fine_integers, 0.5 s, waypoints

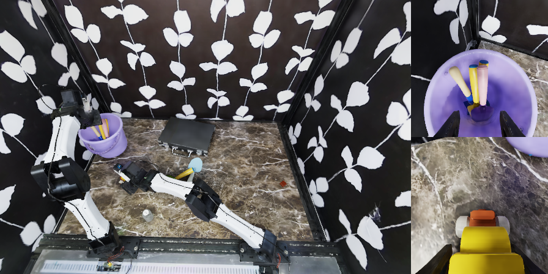R 287 322 25, 31 66 -69, 90 -43 0, 66. L 487 479 247, 62 22 -75, 34 -94 0, 47. Camera -124 -55 875, 64 0 -77, 2 -100 2
28712,32227,2546,-21548,-13633,-9251,6638,48679,47872,24722,-27914,-4876,-10500,4743

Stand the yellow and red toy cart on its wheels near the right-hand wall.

28946,32301,2447,-21512,-13765,-9206,5080,47541,47049,25919,-27880,-4820,-10937,4828
